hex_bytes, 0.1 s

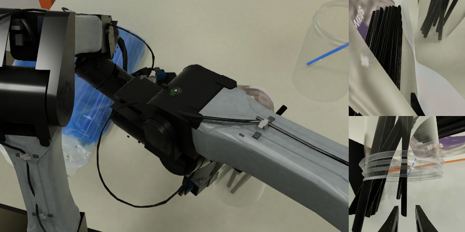R 112 524 356, 58 55 60, -71 -3 70, 25. L -26 688 470, 69 71 -15, -27 6 -96, 13. Camera 752, 0 82 57, 100 0 0

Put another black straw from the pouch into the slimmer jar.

7B177678B78E80C807B88800800800800800800DE7
